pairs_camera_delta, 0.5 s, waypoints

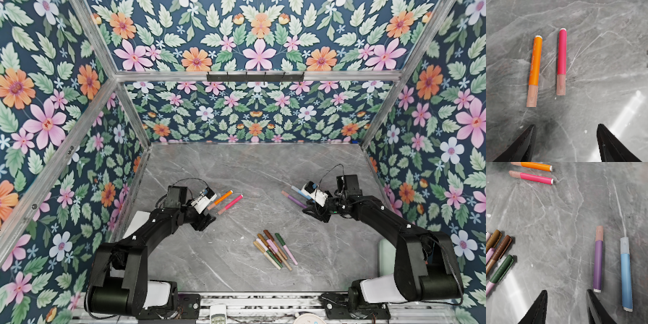R 250 174 890, -60 18 78, 52 -65 56, 42. L -136 202 900, 52 15 84, 67 54 -50, 59. Camera 903, -1 -64 -77

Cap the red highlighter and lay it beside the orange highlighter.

R: position x=+0 y=+0 z=+0 grip=+1 | L: position x=+1 y=-4 z=+1 rotation rx=+3.3 ry=+2.2 rz=+0.4 grip=+1
